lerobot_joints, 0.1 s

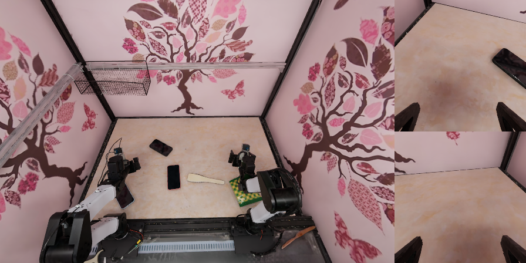R joints 3 90 15 56 8 5, 369 -311 87, 94 -9 -31, -11 -99 -3, 93. L joints 1 65 20 10 -7 -11, 324 331 92, 81 14 -57, 22 -97 8, 93. Camera -127 -41 893, 64 -2 -77, -3 -100 0
{"right_j1.pos": 2.7, "right_j2.pos": 89.7, "right_j3.pos": 14.7, "right_j4.pos": 56.5, "right_j5.pos": 7.8, "right_j6.pos": 4.6, "right_grip.pos": 100, "left_j1.pos": 1.3, "left_j2.pos": 65.1, "left_j3.pos": 20.2, "left_j4.pos": 10.2, "left_j5.pos": -7.1, "left_j6.pos": -11.1, "left_grip.pos": 100}

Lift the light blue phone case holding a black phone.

{"right_j1.pos": 2.7, "right_j2.pos": 89.7, "right_j3.pos": 14.7, "right_j4.pos": 56.5, "right_j5.pos": 7.8, "right_j6.pos": 4.6, "right_grip.pos": 100, "left_j1.pos": 0.3, "left_j2.pos": 57.7, "left_j3.pos": 23.5, "left_j4.pos": -11.1, "left_j5.pos": -10.7, "left_j6.pos": -17.6, "left_grip.pos": 100}
